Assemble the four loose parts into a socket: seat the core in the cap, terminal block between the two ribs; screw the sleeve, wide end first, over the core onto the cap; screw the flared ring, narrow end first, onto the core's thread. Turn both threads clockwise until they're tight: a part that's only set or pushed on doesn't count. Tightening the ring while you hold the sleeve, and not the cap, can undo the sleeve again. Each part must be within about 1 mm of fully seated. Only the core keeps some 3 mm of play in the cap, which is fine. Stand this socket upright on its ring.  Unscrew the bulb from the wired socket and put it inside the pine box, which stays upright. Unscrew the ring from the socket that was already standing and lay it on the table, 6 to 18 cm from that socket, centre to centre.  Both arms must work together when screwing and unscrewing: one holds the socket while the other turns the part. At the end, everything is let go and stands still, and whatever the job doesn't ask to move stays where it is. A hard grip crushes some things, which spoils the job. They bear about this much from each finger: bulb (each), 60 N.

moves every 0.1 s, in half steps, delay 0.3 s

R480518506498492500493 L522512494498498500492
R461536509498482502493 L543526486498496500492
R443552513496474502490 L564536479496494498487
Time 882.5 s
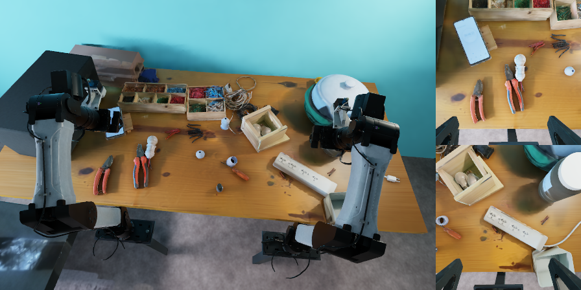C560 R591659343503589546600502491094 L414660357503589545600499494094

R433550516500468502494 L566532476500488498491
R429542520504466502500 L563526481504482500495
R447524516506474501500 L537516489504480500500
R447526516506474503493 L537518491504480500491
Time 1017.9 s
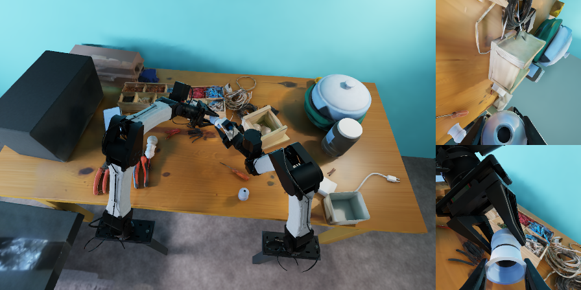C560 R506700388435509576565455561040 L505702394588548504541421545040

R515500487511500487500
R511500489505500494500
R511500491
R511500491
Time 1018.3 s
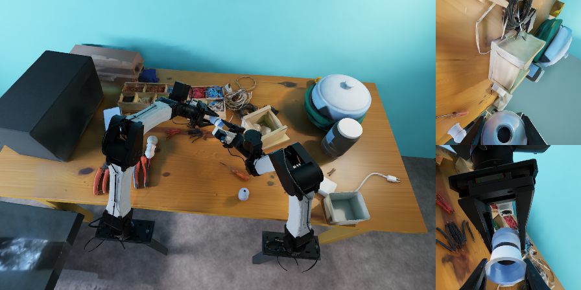C560 R506700387435509576551431552040 L505702394588548504541421545040

R511500491
R507498493
R502494496
R502492500
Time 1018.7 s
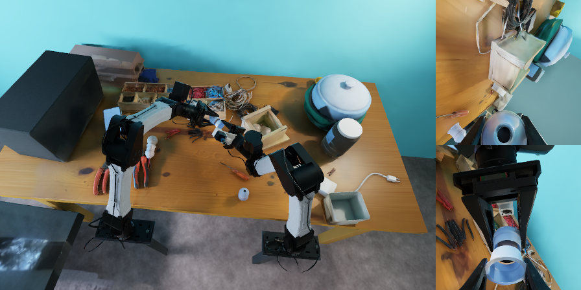C560 R507701386435510576550430552040 L505702394588548503541421545040

R502494500
R502496500
hold
hold
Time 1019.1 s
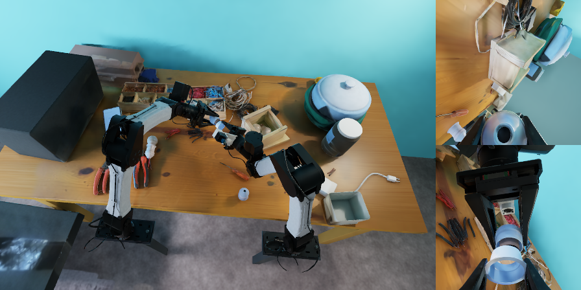C560 R507700385435509576550430551040 L505702393588548503541421545040

hold
hold
hold
R509500489
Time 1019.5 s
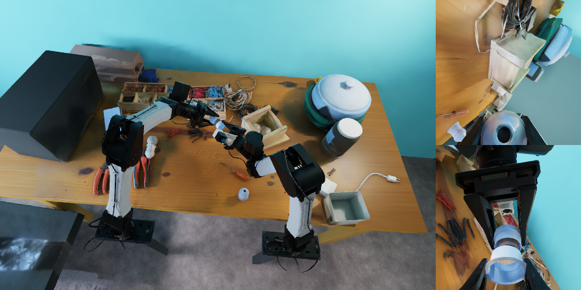C560 R507700386435509576550430551040 L505702393588548503541421545040

R518498478
R533498461496500500500 L502504504508500505490
R540494450496500500500 L504508506515500513490
R536500449482502500500 L507516511528498522490
R530510451470506499500 L509522515537498531490
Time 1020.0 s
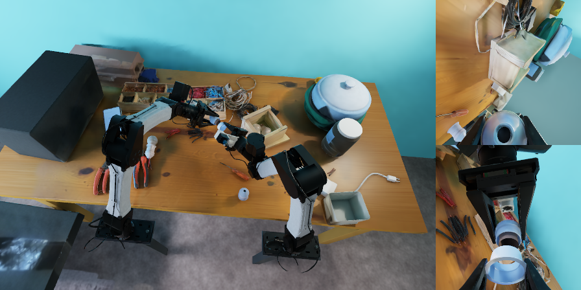C560 R511700382436510576550430551040 L505702394588548503541421545040

R524524456456508498500 L509526517541498537490
R528548455443512495500 L506522522546496540490
R532568453433514492500 L502522526548496540490
R534580451427516490500 L498522528550494542490
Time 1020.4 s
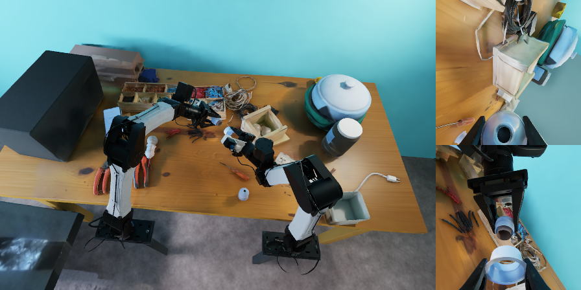C560 R516695374437514577552434554040 L507705394582556509550421534040

R536584447425516490500 L497518530550494542490
R537582443425516488500 L497516532552494540490
R535574443427518490500 L497512534553496540490
R536562445431518490500 L497512534553494540490
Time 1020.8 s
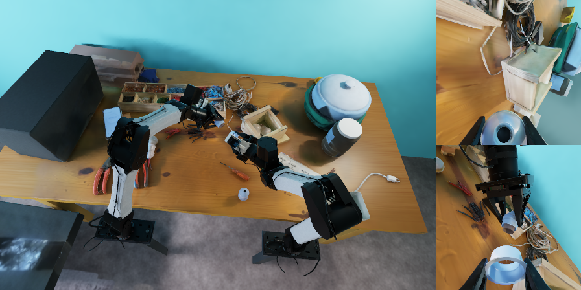C560 R521698368442534574554448566040 L510710396571567521565426519040

R536552447433518492500 L495516535554494542490
R538550447433518492500 L495520533552494542490
R530542455445514493500 L493522533552494542490
R521534462457510494500 L491526533552492542490
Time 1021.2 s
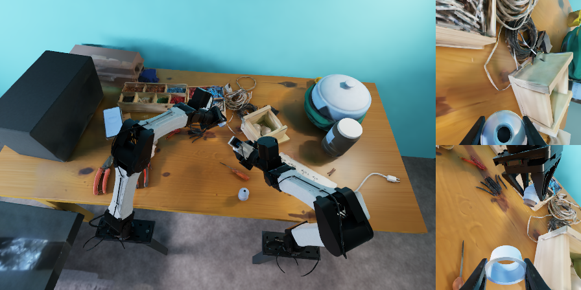C560 R526705360449557565558467574040 L512712399559572537577436502040

R510524473472506496500 L489532533552492542490
R505512484482502498500 L489538533550492544490
R501502494490502499500 L491540533550492544490
R498496498494500501500 L489544533548490544490
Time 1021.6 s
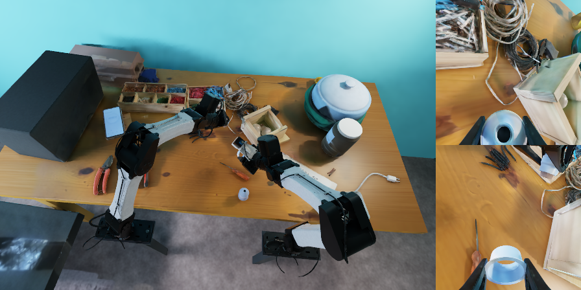C560 R530710355455571555562480576040 L514712401547570553586451488040

R496494500 L489544531548490546490
R496494502 L489540531550490544490
R496496502 L487538531548490542490
L486538529546490540490
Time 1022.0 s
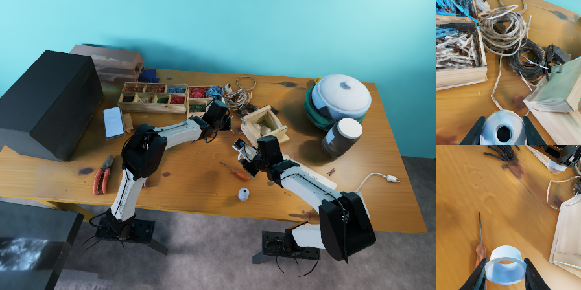C560 R531711354456573553562482576040 L516716404535565568593471479040

R498504496 L485544531535490531490
R498506496 L482548530526490522490
R498504498 L482540524517490515490
L485534517513492509490
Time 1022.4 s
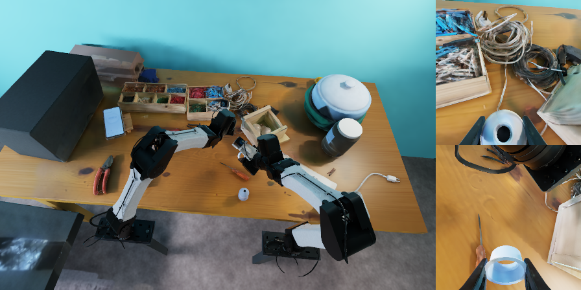C560 R530710354456573553562483576040 L518720407526555580596491475040

L487528517509492507490
L489528517508492505490
L487530515506492505490
L489528515506494503490
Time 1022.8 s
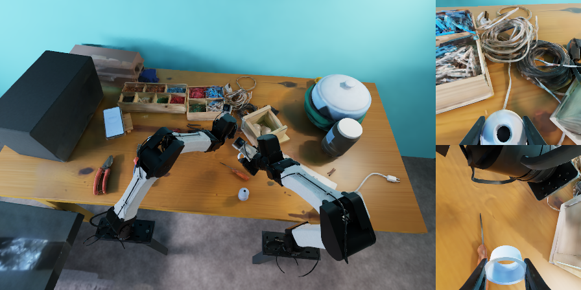C560 R530710354456573552562483577040 L518725409523552582597497475040

L489522517506494503490
L490520519506494501490
L490520519506492501490
L487516517506492503490
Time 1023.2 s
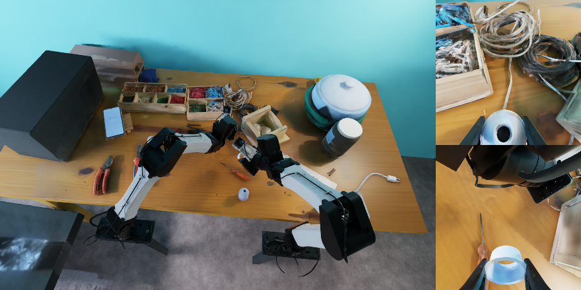C560 R530711354456573552562484577040 L518729409522552582597498475040

L485512515506492503490
L483510513506492503490
L483508513506492501490
L483508513504492504490
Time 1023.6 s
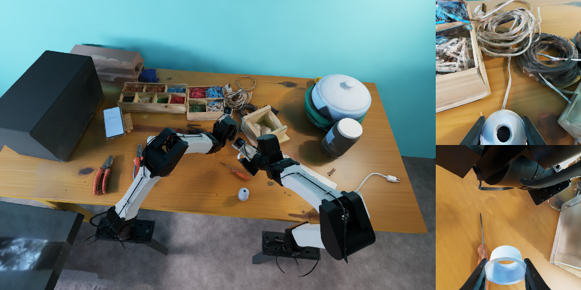C560 R530711354456573552562484577040 L519731410523552582597498475040

L485510511504494504490
L489508507
L494502504
hold
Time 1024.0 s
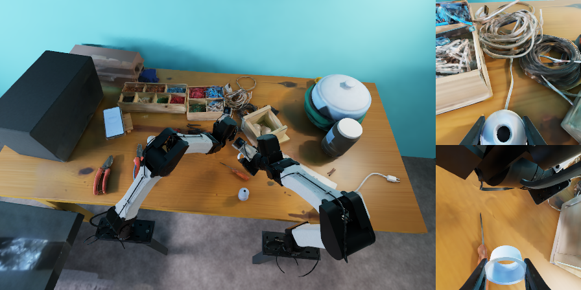C560 R530711354456573552562484577040 L517731411520551584597499477040

hold
hold
hold
L500502498498500500521
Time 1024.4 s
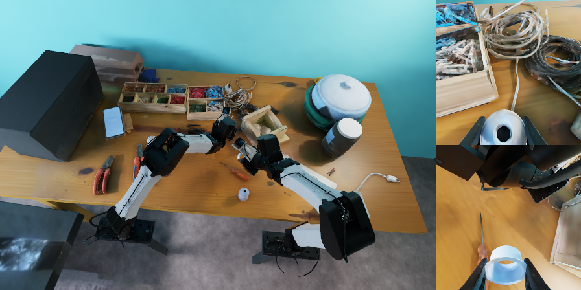C560 R530711354456573552562484577040 L517731412519550585598500478040

L500502498498500500521
L500502498498500500514
hold
hold
hold
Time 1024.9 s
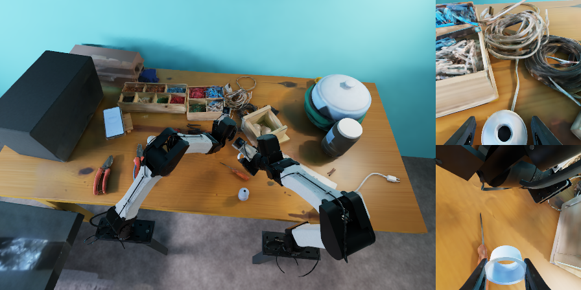C560 R530711354456573552562484577040 L517731412519550585598500478059

L497484482
L493466468
L484446449
L477416440498500498500
L481398443
R495504506494502499500 L466412451498498494500
R489506513488504497500 L442442453490496497500
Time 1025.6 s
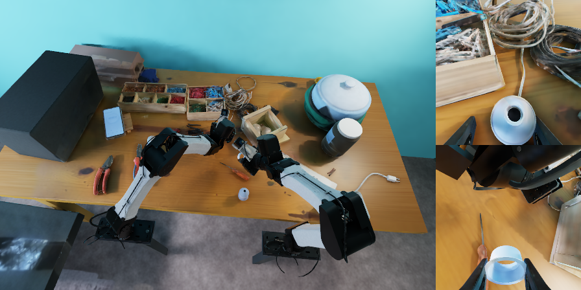C560 R530711354456573552562484577040 L513731407517553583598503478059

R485510517484506495500 L424474450482494502500
R483516515475510492500 L414486453476494502500
R481524514469512489500 L410486457476494500500
R479530514463514487500 L412484455476496500500
